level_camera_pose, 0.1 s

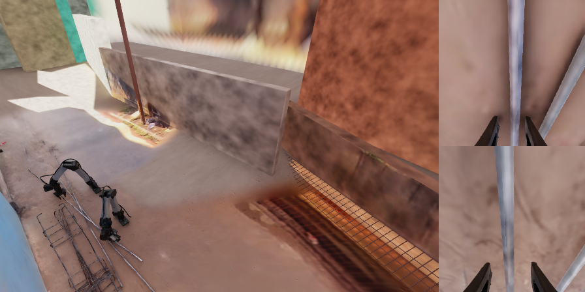R -1714 1739 1648, 1 100 0, 55 0 84, 44. L -959 1756 1154, 0 100 2, -51 2 -86, 31. Camera 1760, 0 54 84, 100 0 0
R071935662501600500555500584044 L260939538500600502449502414031

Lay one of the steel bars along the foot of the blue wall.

R071935662500600499554500584043 L260939537500600500448500415030
